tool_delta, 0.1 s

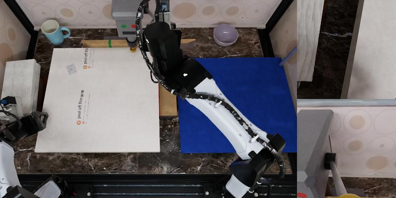R 24 536 464, -5 26 96, 100 1 5, 32. L -421 810 263, 15 75 65, 91 -36 20, 75. Camera 942, -1 92 39, 100 1 0

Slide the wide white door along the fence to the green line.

R502500501502500497468 L489508503495497499501
